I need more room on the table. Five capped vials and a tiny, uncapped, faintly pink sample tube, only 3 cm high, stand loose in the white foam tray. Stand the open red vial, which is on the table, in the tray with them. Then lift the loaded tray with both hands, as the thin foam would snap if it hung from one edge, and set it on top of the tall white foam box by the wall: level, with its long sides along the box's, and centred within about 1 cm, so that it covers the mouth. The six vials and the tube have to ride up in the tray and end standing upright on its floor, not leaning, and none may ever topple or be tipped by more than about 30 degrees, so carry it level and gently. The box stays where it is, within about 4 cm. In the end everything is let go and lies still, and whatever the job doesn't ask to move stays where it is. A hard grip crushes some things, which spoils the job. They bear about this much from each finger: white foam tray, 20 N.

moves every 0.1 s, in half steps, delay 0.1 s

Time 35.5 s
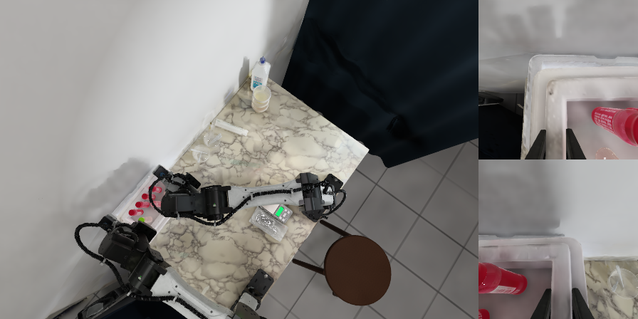C577 R446714281436562546560504580018 L420717243453580538561497579017

R482494503 L485472506509504503500
R487492506 L487472510509504505500
R487494510 L488472514509504505500
R486494512 L486472516509504505500
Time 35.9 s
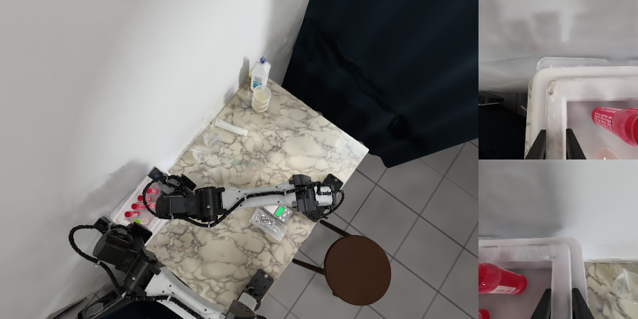C577 R443715280436562545560504580018 L418719242454580538560497580017

R488492512500504502500 L488470516509504505500
R488490514 L489468518509504507500
R490490516 L491466520511504506500
R492486515 L493464517511504506500
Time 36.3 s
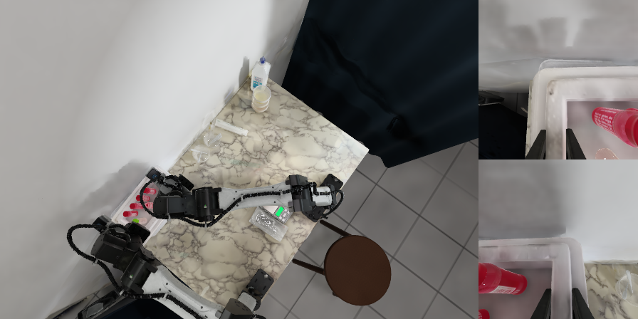C577 R441717281437562546560503580018 L416720242454581537560497580017

R494486513 L495462517511504506500
R496484511 L497460517511504506500
R498484510 L497460517509504505500
R498484510 L496460515509504505500
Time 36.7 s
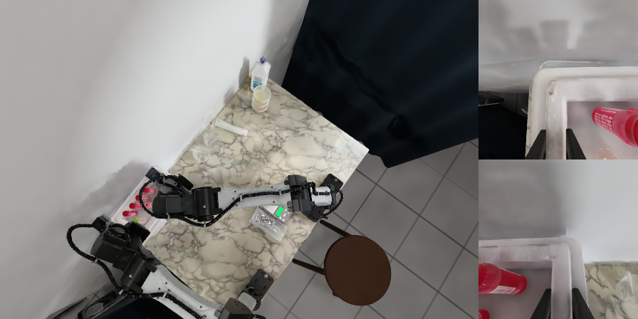C577 R441717281437562546561503580018 L416721243454580537560497580017

R498484510 L496460515509504507500
R497488507 L500466510509502505500
R501496504 L503476508507502503500
L503482506506502501500
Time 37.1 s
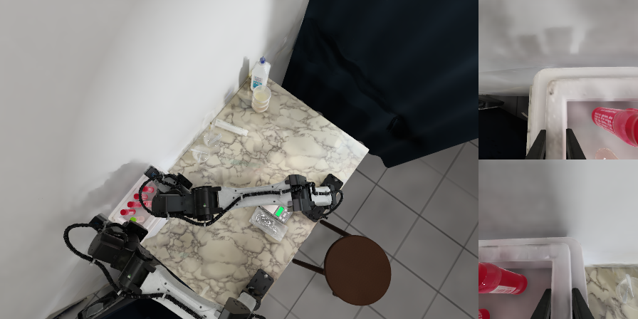C577 R440715282436561546561504579018 L414718244453579539561497579017

R502504502 L505486505
R502506502 L505488503
R502508502 L505490503
R502508500 L505490503
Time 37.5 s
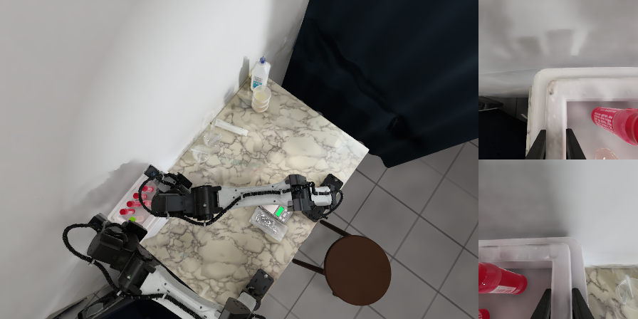C577 R440714282435561546561504579018 L414717244453579540561496579017

R502506500 L504490501
R502506500 L504490501
R502506500 L504492501
R502506500 L504492501
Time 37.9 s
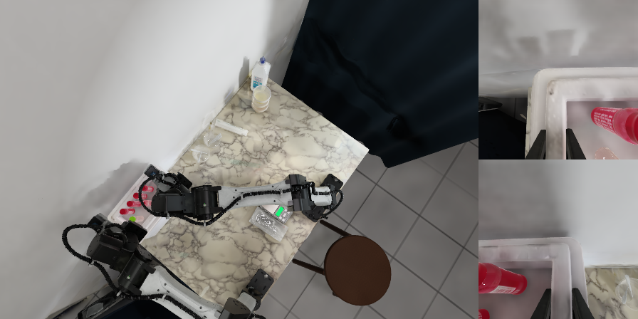C577 R440714282436561547561505579018 L414717244453578541561496579017

R502506500 L502492500
R500506500 L502492500
R502506498 L502494500
R500506498 L504494499
R500506498 L502494500
R500506500 L502494500
R500506500 L502496498
R500506500 L502496500
R500504500 L502496500
R500504500
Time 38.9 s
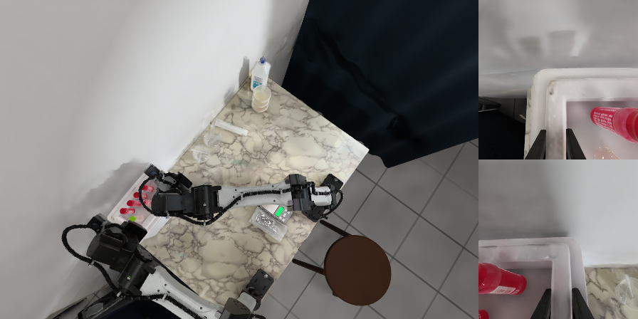C577 R441714282436561547562505579018 L415716244453578541561495579017

R500504500
hold
hold
hold
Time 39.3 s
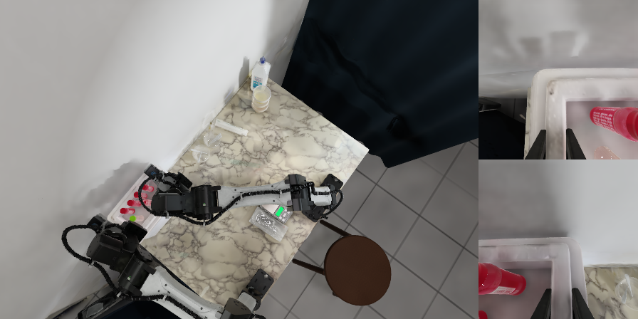C577 R440715282436561547562504579018 L415716244453578541561495579017

R500502500
R500504500 L498504502
R498510502500500502500 L496508503500500502500
R496516503503500504500 L495512505
R496524503 L491518507503500504500
R496522503503500506500 L489524510503500506500
R497514505503500506500 L490528512503500506500
R499506504503500508500 L490522512503500506500
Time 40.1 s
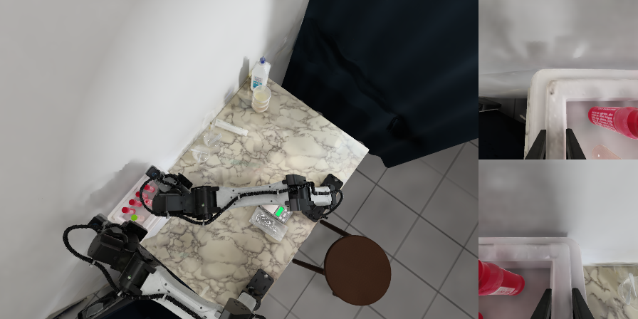C577 R440720282437562547562504579018 L414718244453578541561495579017

R499498504503500508500 L489516510503500506500
R500500502503498506500 L493518509
R505502503 L497524507
R506506501 L499528506
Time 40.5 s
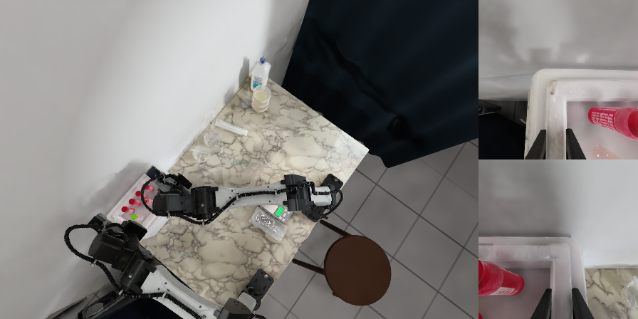C577 R439721283436560548562504578018 L413719245451576542561496579017

R508508499 L499528506
R508510499 L499530506
R508510499 L499530506
R508510499 L499530506
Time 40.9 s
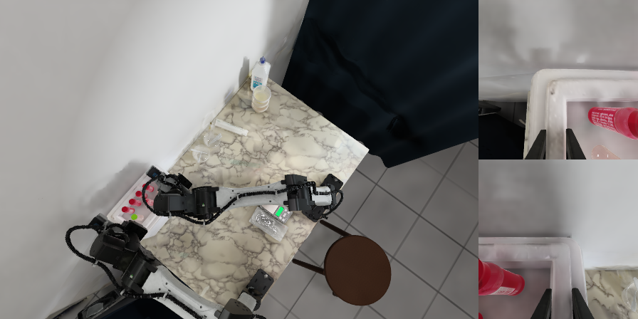C577 R439721283435559548562505579018 L413719245450576542561495579017

R508510499 L499528506
R508510501 L499528506
R508510499 L499526504
R506510497 L501520504
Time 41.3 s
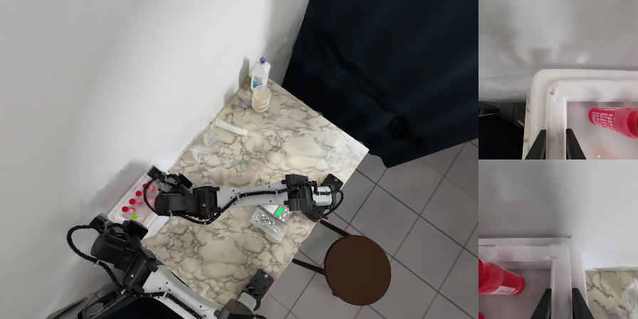C577 R439722283434558548562505578018 L413721245450575543561495579017

R506508497 L498514502
R506508497 L500514500
R506508497499498496514 L500512500498500498512
R506508497499498496511 L500512500498500498512
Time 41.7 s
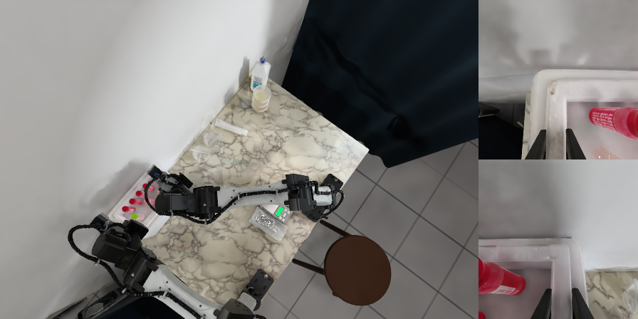C577 R439722283434557548562505578020 L413721245450575543561495579019

R506504499499498496505 L500506500498500498507
R506498497 L497500496
R506498499 L497500496
R506498499 L497500496
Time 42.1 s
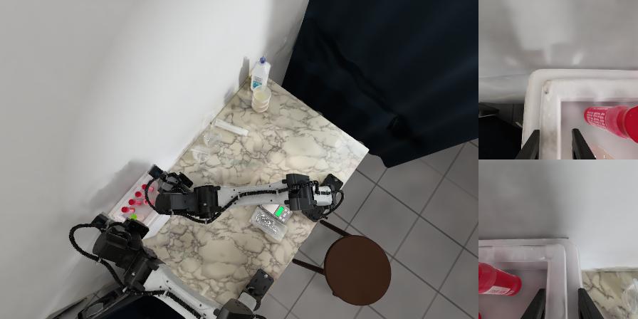C577 R439722284434557548562506578028 L413721246450575543561495579028

R506498499 L497500496
R506498499 L497500496
R506494499 L497496496
R504488499 L497492496
R504474499 L497476496
R504460499502500500500 L495464497
R502440500 L493446497
R496420503505502509500 L493444493
R500400498506502515500 L503450477495496493500
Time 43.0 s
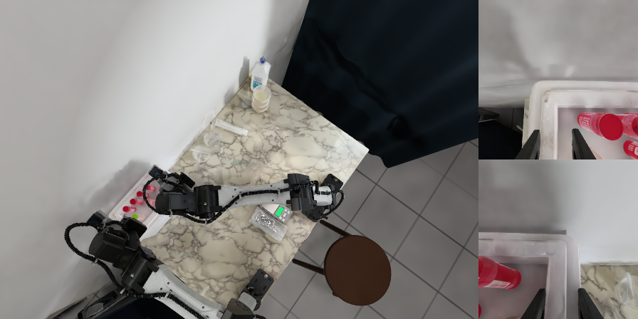C577 R442720283437562547561502579028 L413713248448572546562495578028

R507396493507504519500 L515460463492496489500
R520398487507504519500 L525472450490496487500
R530384483508504523500 L529472441490496489500
R533370489508506527500 L529468439493496491500
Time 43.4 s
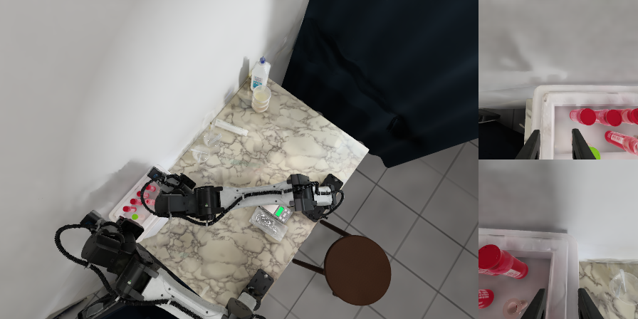C577 R444717280438564545558499581028 L416705247451574546564494577028

R534366497509510529500 L527458437493494495500
R527384506508512527531 L520452444496494501531
R518408509508512525531 L515458453498496502531
R508422513506512523515 L510470460498496500516
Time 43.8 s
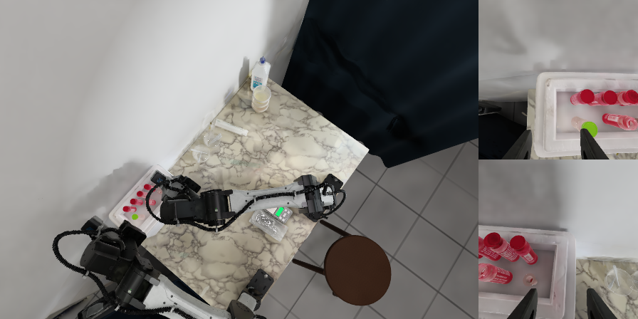C577 R448709278436562545557500582051 L419702243452576545563494577050

R504424514506512525500 L503480465498494500500
R504424514504512526500 L501482469496494501500
R504422514504512526500 L499482470496494503500
R504424514504512526500 L499482470496494503500
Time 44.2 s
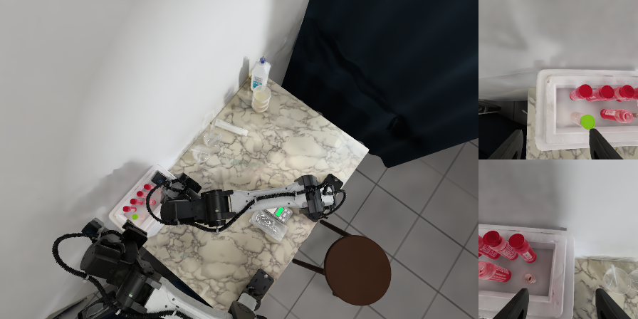C577 R449708278436561546558499582059 L420701242453576545564494577059

R502428512504510524500 L498480472498494502500
R497444509503508522500 L498480474498494502500
R491464505500506516500 L499484482
R488482502500504510500 L500492490
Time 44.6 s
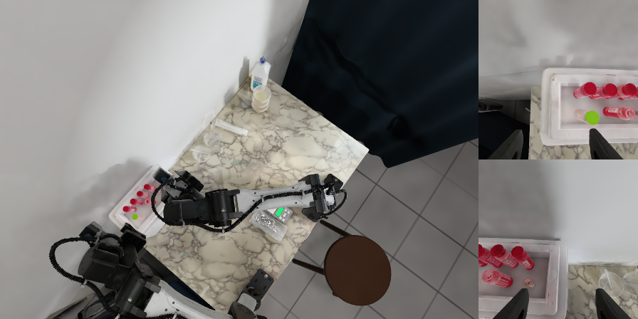C577 R450701279433556550561501580059 L420699239452576544562494578059

R490494500 L499500494
R491498497 L495504497
R491506497 L495504497
R493512497 L496504499
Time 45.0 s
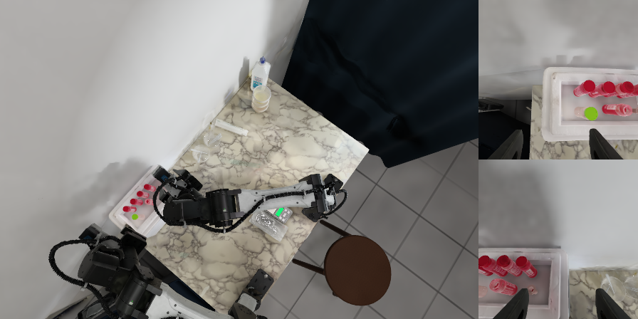C577 R450697280432552551562504578059 L420698239452576544562494578059

R495512497 L496504499
R495514497 L496504501
R495516497 L496504501
R496516499 L498504500
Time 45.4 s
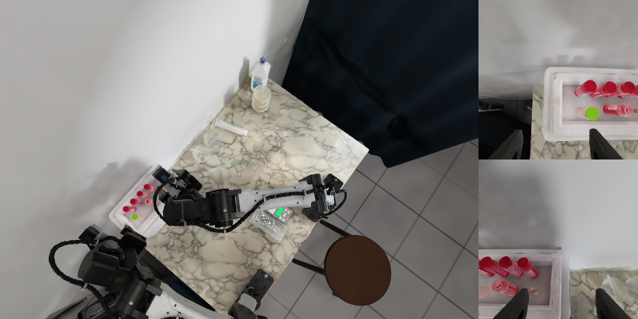C577 R450697279431552551562505578059 L420698238451576544562495578059

R496516499 L498504502
R496516499 L498504502
R498514498 L498504502
R500508498 L498504502
L498504502
